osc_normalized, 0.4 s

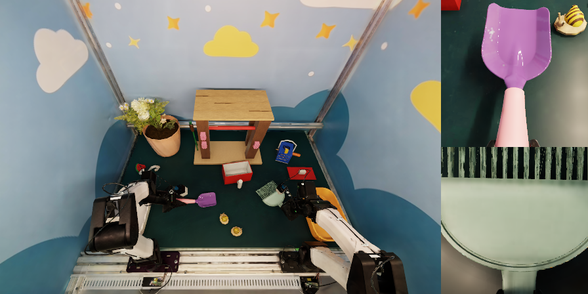R 217 -267 48, 36 21 -91, 53 -85 2, 21. L 233 208 71, 11 -78 -61, -99 -15 1, 22. Camera -105 57 884, 64 -2 -77, 0 -100 2

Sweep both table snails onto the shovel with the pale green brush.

[-0.129, 0.087, 0.168, -0.124, 0.061, 0.424, 0.89, 0.000, 0.000, 0.000, 0.000, 0.000, 0.000, 0.90]
